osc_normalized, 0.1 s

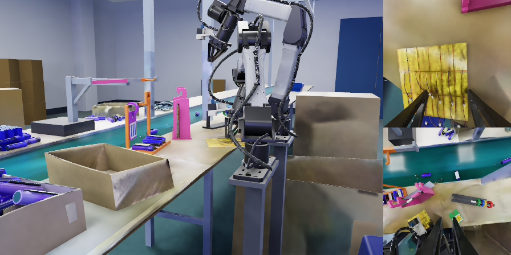R 300 -261 299, 49 -5 -87, -11 -99 -1, 20. L 169 -102 20, 26 29 -92, 42 -89 -16, 73. Camera -165 1025 258, 39 -90 -18, -92 -39 0

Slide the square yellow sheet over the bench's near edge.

[0.000, 0.000, -0.002, 0.000, 0.000, 0.000, 0.59, -0.013, 0.028, 0.000, 0.006, 0.000, -0.029, -0.59]
